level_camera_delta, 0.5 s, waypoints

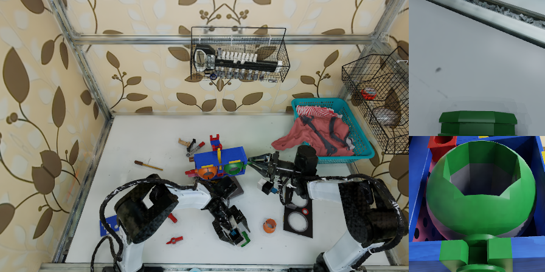R 161 732 472, -94 10 33, -5 -99 16, 16. L 111 863 251, 58 67 -46, -79 33 -51, 65. Camera 893, -1 78 63, 100 2 0

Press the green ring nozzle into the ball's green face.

R500500500500500500497 L501503500499499500501
